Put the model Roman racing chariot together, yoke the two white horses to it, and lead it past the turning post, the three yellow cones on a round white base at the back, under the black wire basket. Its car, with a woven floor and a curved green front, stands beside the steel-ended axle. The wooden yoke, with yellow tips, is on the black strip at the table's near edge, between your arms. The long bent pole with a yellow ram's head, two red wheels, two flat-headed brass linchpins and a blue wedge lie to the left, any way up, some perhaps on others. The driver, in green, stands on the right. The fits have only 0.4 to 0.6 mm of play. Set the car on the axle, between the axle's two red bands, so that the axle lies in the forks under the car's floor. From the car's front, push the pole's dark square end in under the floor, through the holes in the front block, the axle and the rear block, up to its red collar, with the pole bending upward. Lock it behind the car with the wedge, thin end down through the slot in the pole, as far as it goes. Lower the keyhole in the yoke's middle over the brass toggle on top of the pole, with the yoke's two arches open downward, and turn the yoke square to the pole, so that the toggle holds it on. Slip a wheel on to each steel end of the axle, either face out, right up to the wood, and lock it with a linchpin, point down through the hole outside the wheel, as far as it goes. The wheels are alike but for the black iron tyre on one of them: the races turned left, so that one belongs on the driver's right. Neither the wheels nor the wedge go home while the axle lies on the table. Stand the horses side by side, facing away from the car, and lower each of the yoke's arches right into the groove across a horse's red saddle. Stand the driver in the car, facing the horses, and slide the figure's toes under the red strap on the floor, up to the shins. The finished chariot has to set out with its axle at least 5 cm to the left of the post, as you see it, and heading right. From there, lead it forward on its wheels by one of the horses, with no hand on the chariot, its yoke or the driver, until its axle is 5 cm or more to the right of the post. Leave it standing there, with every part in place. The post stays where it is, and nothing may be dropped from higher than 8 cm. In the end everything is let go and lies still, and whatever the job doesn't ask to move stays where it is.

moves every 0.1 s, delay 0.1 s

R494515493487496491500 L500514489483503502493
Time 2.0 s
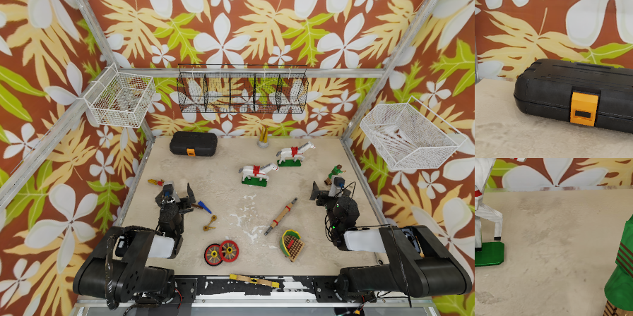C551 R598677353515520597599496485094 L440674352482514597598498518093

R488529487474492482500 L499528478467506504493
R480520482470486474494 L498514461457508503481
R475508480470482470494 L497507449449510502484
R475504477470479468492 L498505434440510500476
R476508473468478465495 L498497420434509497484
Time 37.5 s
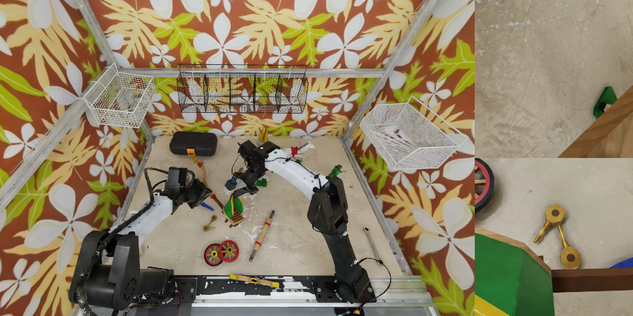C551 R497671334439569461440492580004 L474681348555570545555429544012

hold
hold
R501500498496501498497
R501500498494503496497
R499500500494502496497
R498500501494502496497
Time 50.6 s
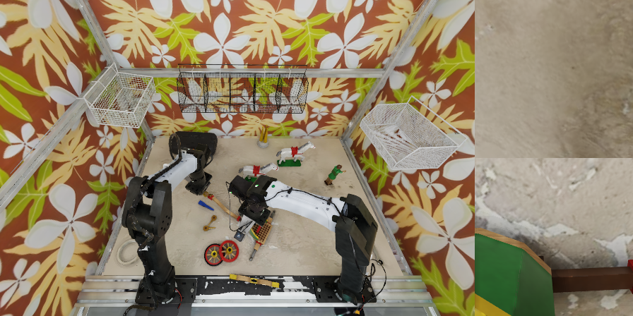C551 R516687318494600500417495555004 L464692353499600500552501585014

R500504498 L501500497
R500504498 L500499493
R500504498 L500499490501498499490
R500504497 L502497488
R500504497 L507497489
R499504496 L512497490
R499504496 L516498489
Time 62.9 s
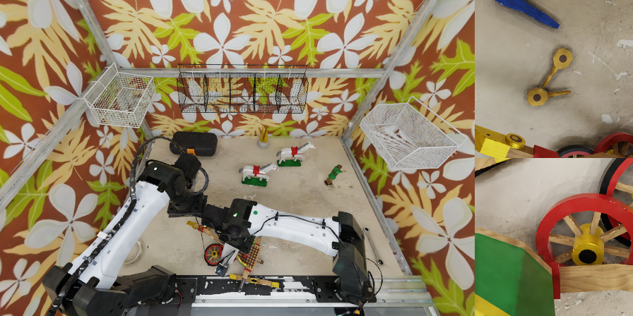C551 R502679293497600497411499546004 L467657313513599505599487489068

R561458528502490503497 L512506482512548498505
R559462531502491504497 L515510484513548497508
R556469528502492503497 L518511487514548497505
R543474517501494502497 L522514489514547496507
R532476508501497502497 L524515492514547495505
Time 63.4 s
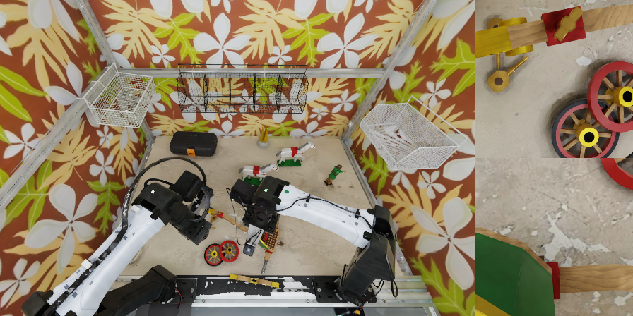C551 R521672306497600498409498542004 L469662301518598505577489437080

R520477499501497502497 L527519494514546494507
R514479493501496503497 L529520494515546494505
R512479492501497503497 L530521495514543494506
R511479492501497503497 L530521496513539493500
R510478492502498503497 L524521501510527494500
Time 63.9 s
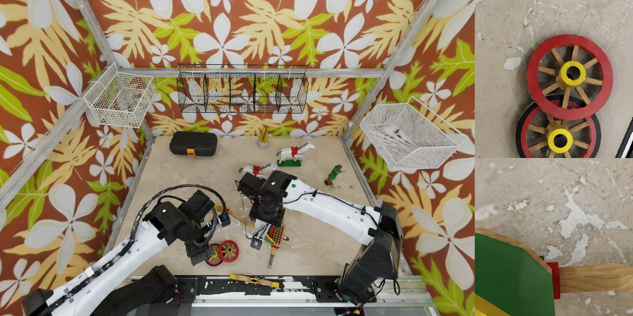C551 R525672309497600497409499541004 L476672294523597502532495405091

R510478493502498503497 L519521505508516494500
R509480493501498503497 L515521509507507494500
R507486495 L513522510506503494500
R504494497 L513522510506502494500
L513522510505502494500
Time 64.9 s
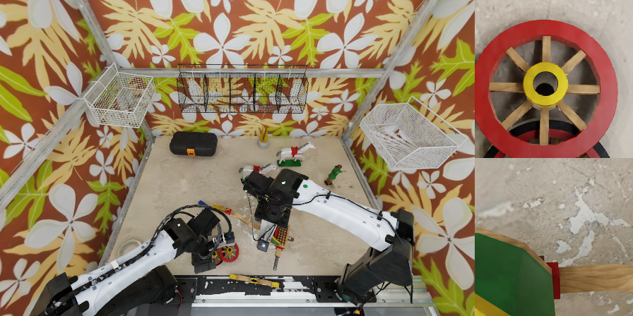C551 R528666307495600498408496539004 L477692291524597501517497402092

R498500502 L508499506502502497500
R498500501 L507499505502502497500
R498500501 L507499505502502498500
R498500501 L506499503502502498500
R498500501 L505499503
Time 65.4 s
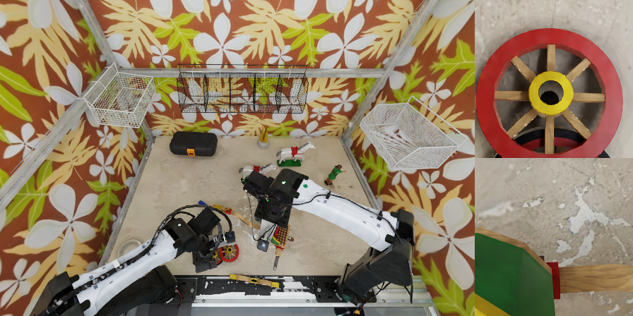C551 R528666307495600498408496539004 L478692292525597502517498401092

R498500501 L503499502
L502499501
hold
hold
hold
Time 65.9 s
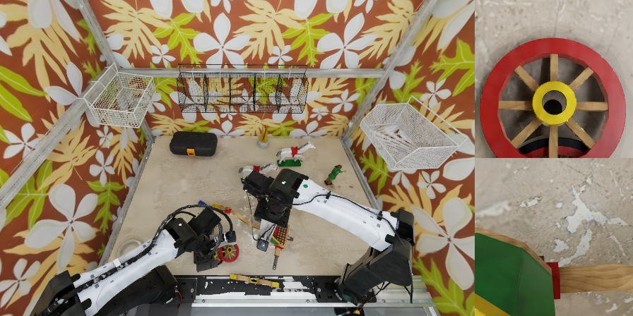C551 R528666307494600498408496539004 L479692293526597503516499401092

L512497501499507492500
L524496502499514485500
L532495504499518480500
L533495505499518478500
L530496506499516480500
L527498506499514482500
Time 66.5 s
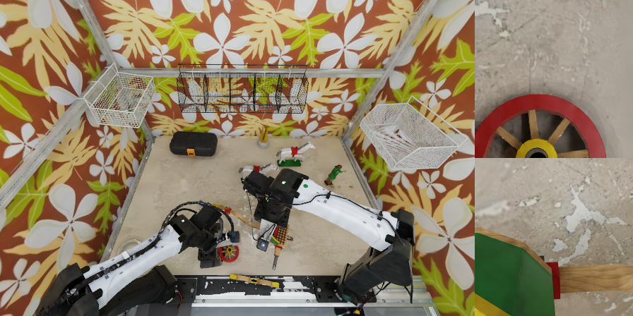C551 R527666307494600498408495539004 L487692293541591494500494400092

L520503505500510487500
L515507504501505491500
L510511502501502495500
L506515501500499498500
L505516500
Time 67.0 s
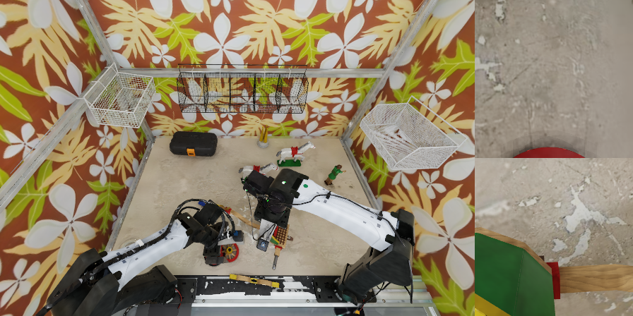C551 R527666307494600498408495539004 L493694295550586489490494401092

L505516500
L503514498499499500500
L500513496498498502500
L499508497498498501500
L498505498498498501500
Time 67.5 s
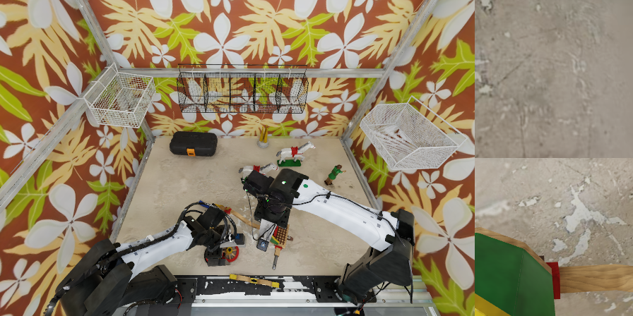C551 R527666307494600498408495539004 L494700294550586488488493401092

L498504500498497501500
L498503499498498501500
L498503499
L498502499
L498502499499498501460
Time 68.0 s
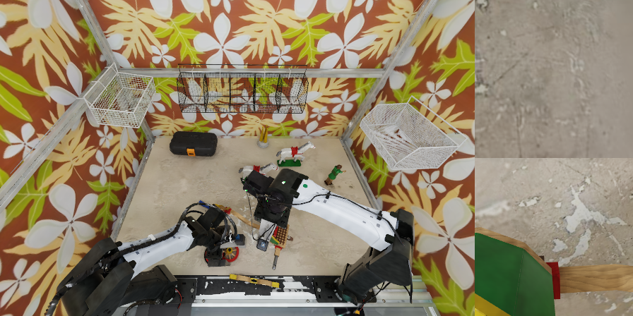C551 R527666307494600498408495539004 L495700293550586488488493401092

L498502499499498501460
L498502499499499501460
L498502499500499501460
L498501499500500501460
L498502499
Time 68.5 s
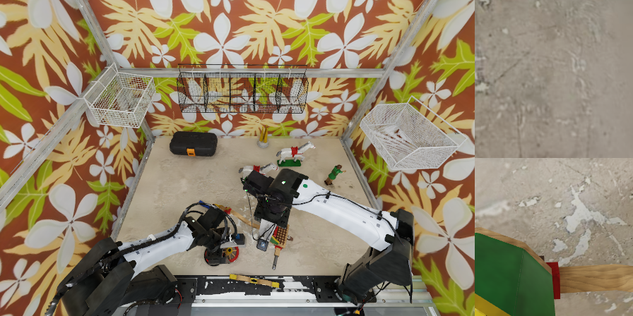C551 R527666307494600498408495539004 L494700293550586487490492401077

L498502500
L498501499
L498501499
L498502499
L498501499
L498501499
L498501500
L498501500
L498501499
L499501499
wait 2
L493492492497500502490
L487483484494500504490
L479474476494501504490
L478467474496501502490
L482464478502505500490
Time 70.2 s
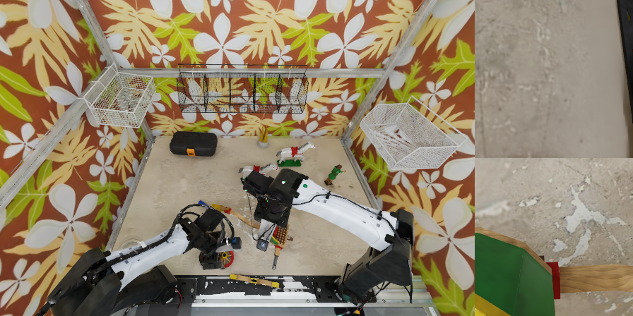C551 R527666307494600498408495539004 L489698288545588483491486401077

L485465481505508500490
L496470483512521503490
L507473483517533505490
L514476482520540506490
L516478484521540506490
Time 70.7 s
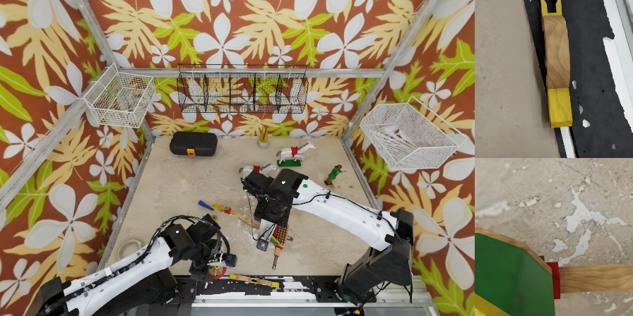C551 R527666307494600498408495539004 L484689278535592484468496405077

L517478485521539506490
L519478486521538506490
L523476489523538504490
L526475490524537503490
L529473493525537502490
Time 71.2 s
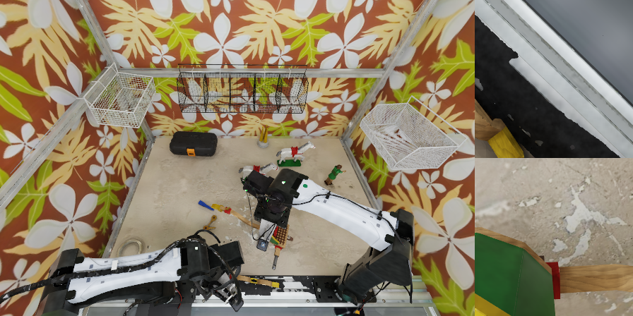C551 R527666307494600498408495539004 L489683269517598494422510438077

L531472494526537501490
L534472497528536501490
L536471497529535502490
L541469501532533502490
L544466504534532501490
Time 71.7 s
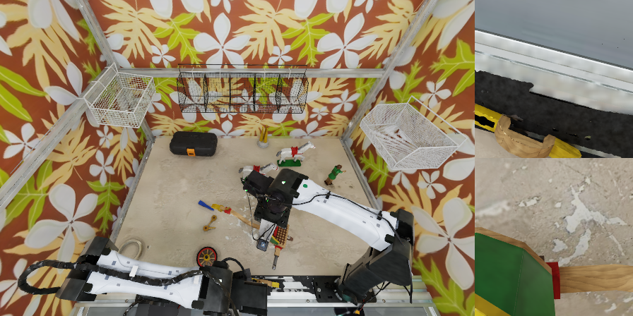C551 R527666307494600498408495539004 L500676264514597519402517488077

L548464511537530502490
L552461515539527502490
L555462519538522503490
L556462521537518504490
L544472515525511502490
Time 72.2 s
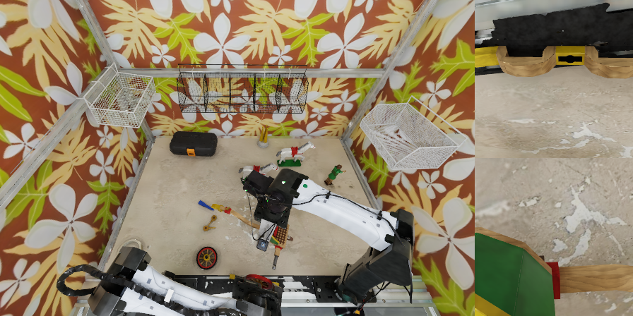C551 R527666307494600498408495539004 L519667266522581554405507529077

L532480507514506500490
L516486503506503499490
L510488501503502498490
L507490500501501498490
L507491499
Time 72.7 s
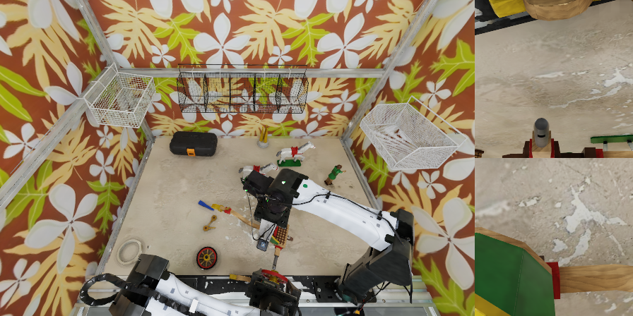C551 R527666307494600498408495539004 L527663269525573564407500536077

L507491499
L507491499500501497490
L506493499
L503497500
L503498500
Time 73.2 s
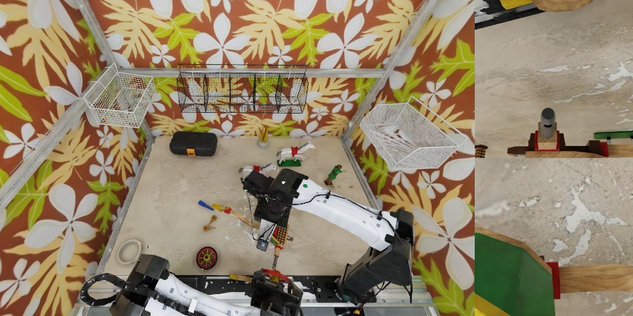C551 R527666307494600498408495539004 L528661268526572564407500537077

L502498500
L502499499
L502499499
hold
hold
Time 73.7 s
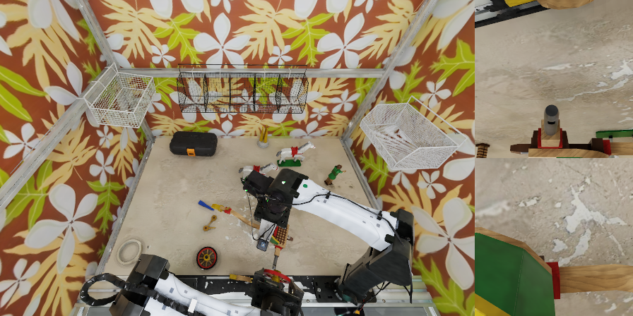C551 R527666307494600498408495539004 L529661268526572564407501537077

hold
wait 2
L503511498500500497490
L507522496499500495490
L505535496499500496490
L503539496499500497490
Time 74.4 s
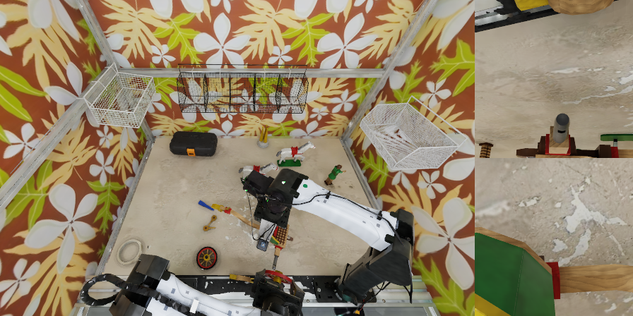C551 R527666307494600498408495539004 L530664268529571564407504537077

L502531496
L501527497499501499490
L500524498
L497525499
L496523500500501502490
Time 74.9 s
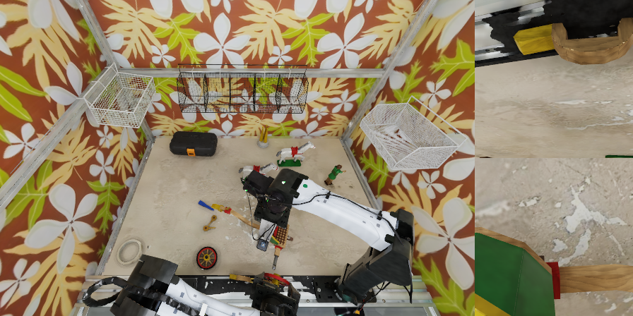C551 R527666307494600498408495539004 L530674268531571563407507537077

L496519503501501503490
L496516505501501504490
L496514507501501504490
L495513506501500505490
L493513508501499505490
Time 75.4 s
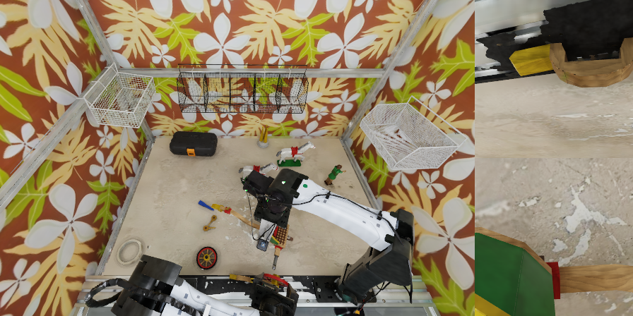C551 R527666307494600498408495539004 L531677268531571563408506539077

L492512509500499505490
L493511508500499504490
L493510506500500504490
L494509502500500504490
L493508501500500503490
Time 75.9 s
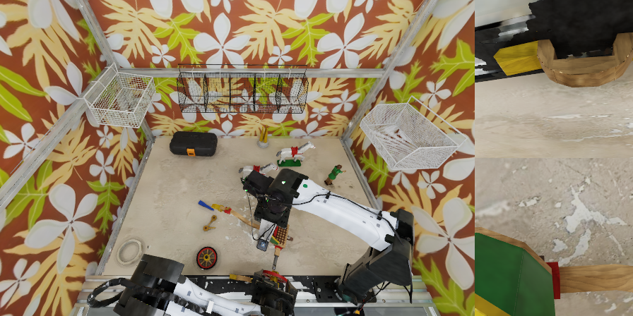C551 R527666307494600498408495539004 L530678270529571564407504538077

L493508501500500503490
L493508501500500503490
L495507501
L497504500
L498503500
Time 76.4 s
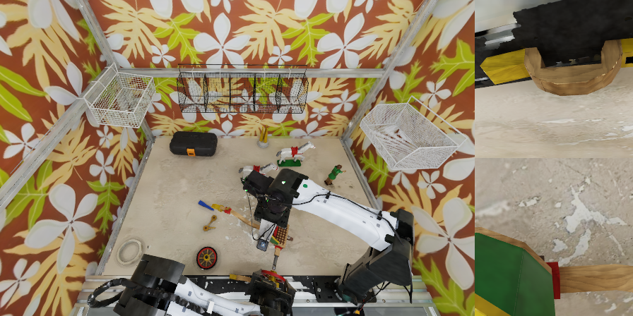C551 R527666307494600498408495539004 L529680271528571564407502538077

L499502500
L499502500
hold
hold
hold
hold
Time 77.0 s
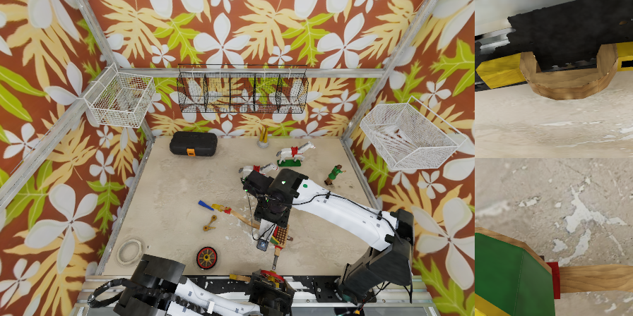C551 R527666307494600498408495539004 L529680271528572564407502538077

L500498501
L500496503500500501490
L500495503
L501494502
L501494501
L501493500
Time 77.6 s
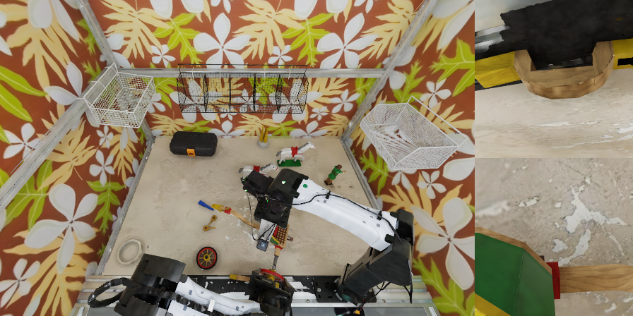C551 R527666307494600498408495539004 L528680272527572564407501537077

L503493502
L505494503500501498490
L506494503
L506495502
L505497501
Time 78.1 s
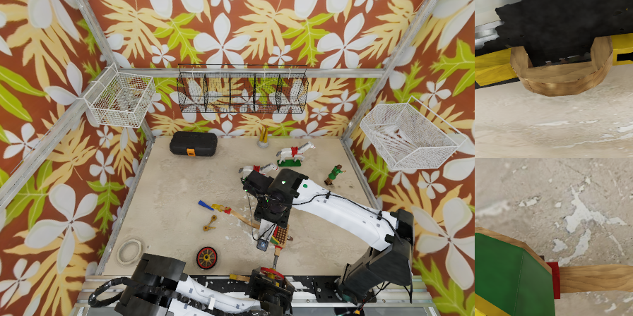C551 R527666307494600498408495539004 L529681272526572564407500538077

L504499501
L503500502
L502501501
L501501501
L500502501
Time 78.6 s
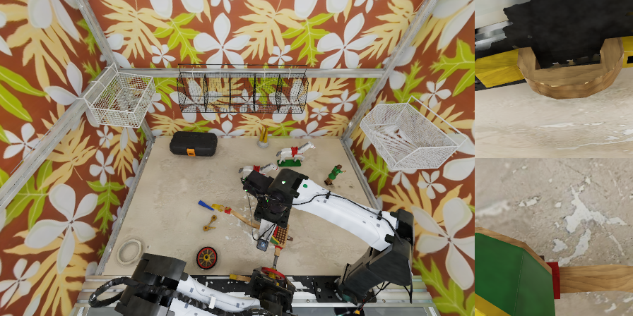C551 R527666307494600498408495539004 L530681273527572564408502538077

L499500501501499500490
L498498501
L499495501
L499494501
L500492501
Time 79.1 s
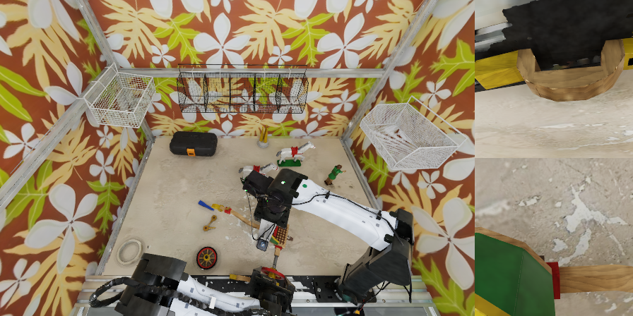C551 R527666307494600498408496539004 L530682273528572564408502538077

L502491501
L503492502
L505494502500500498490
L506496504
L507497506
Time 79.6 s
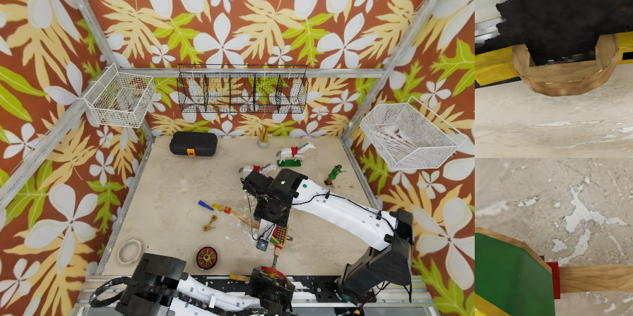C551 R527666307494600498408495539004 L529681273527572564407501538077

L506497507
L504497507
L503498504
L502498501
L501497500
